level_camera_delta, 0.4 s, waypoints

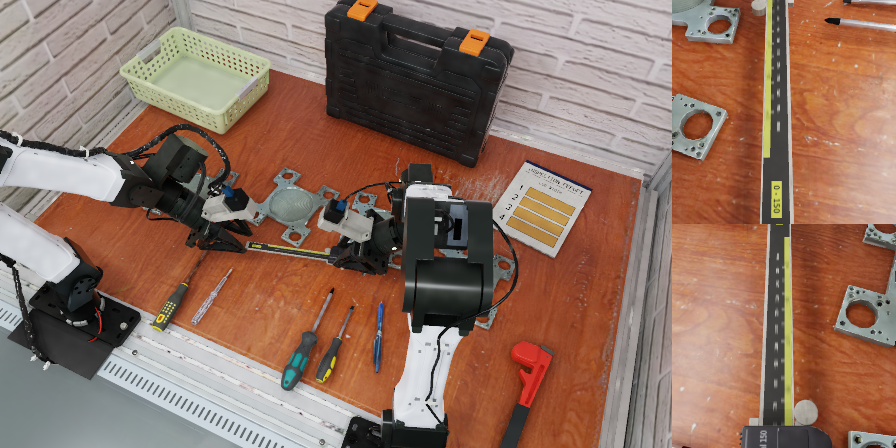R 9 824 549, -72 68 12, 17 1 98, 37. L -171 821 577, 75 65 -14, -19 0 -98, 35. Camera 882, 0 80 60, 100 0 0

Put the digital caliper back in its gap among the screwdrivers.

R496494501502500501484 L510497499500501499501
